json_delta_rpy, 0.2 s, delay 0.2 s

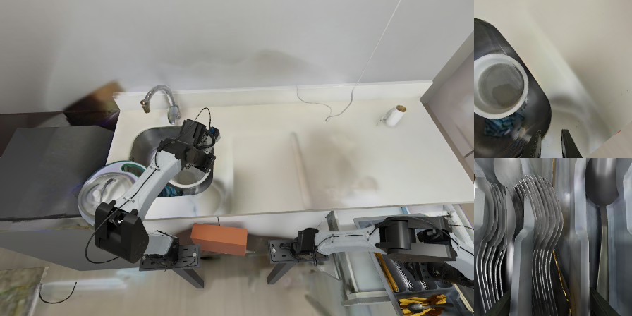R -73 -624 207, 31 2 -95, 3 -100 -1, 62. L 290 80 365, 39 -29 -87, -58 -81 0, 20. Camera -196 -1 1122, 55 -3 -84, -5 -100 0

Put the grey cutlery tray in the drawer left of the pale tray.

{"right": {"position": {"x": 0.6, "y": -0.3, "z": -3.9}, "rotation": {"roll": 0.2, "pitch": 0.4, "yaw": -0.4}, "grip": 0.23}}
